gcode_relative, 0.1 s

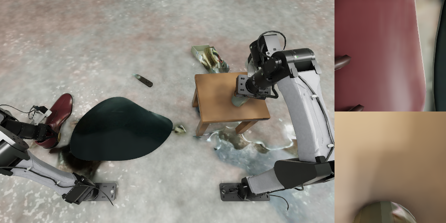R 326 -277 277, 27 -3 -96, -12 -99 -1, 49. L 240 533 51, 12 -41 -90, -10 -91 40, 14. Camera -6 2 815, 43 0 -90, 0 -100 0

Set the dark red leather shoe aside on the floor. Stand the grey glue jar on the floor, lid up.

T1 G91 G1 X-0.3 Y-0.1 Z9.4 A0.1 B-1.2 C0.0 S7.6
T2 G91 G1 X0.0 Y0.0 Z0.0 A0.0 B0.1 C-0.1 S0.0
